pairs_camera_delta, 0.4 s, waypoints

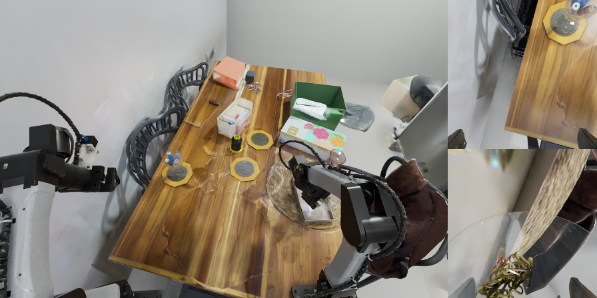R 401 189 828, 70 41 58, 63 -73 -25, 79. L -354 95 604, -1 24 97, 100 -2 2, 93. Camera 825, 0 -64 -76

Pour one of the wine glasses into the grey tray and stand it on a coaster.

R: position x=+0 y=+4 z=-14 rotation rx=-13.5 ry=+4.2 rz=-3.6 grip=-41
